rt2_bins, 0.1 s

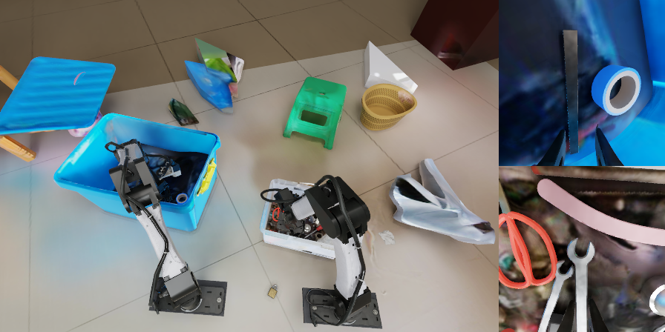R 299 -89 29, 20 -4 -98, -13 -99 1, 10. L 352 399 118, -20 -43 -88, -58 -68 46, 26. Camera -107 45 1030, 57 4 -82, 7 -100 0

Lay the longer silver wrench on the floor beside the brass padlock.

0 128 128 130 129 127 128 255 128 128 130 129 127 128 182
